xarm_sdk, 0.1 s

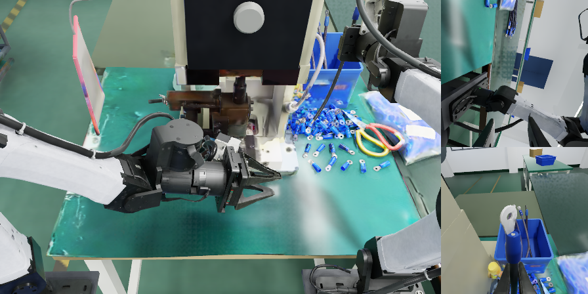R 437 -304 296, 96 5 -27, 3 -100 -6, 7. L 134 -117 183, 9 -97 -23, 17 -21 96, 34. Camera -252 -15 708, 67 -2 -74, -2 -100 2
right.set_servo_cartesian([436.8, -304.5, 295.7, -167.0, -73.9, -10.8])
right.set_gripper_position(68)
left.set_servo_cartesian([133.8, -117.1, 183.4, 103.5, 8.5, 7.2])
left.set_gripper_position(310)

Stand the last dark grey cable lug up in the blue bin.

right.set_servo_cartesian([471.8, -316.4, 332.1, -197.4, -78.8, 15.3])
right.set_gripper_position(0)
left.set_servo_cartesian([131.6, -101.3, 168.3, 105.9, 9.5, 7.6])
left.set_gripper_position(313)
